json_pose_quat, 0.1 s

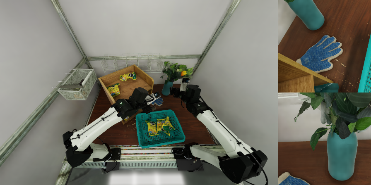R 405 -245 310, 94 5 -34, 2 -100 -9, 89. L 283 -23 319, 56 -60 -57, -83 -41 -38, 87. Camera -40 57 789, 65 0 -76, -1 -100 -1
{"right": {"position": [0.405, -0.245, 0.310], "rotation": [0.043, -0.819, 0.017, -0.572], "gripper": 0.089}, "left": {"position": [0.283, -0.023, 0.319], "rotation": [0.076, 0.705, -0.537, 0.457], "gripper": 0.087}}

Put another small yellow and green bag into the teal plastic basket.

{"left": {"position": [0.306, 0.023, 0.355], "rotation": [0.060, 0.704, -0.544, 0.452], "gripper": 0.088}}
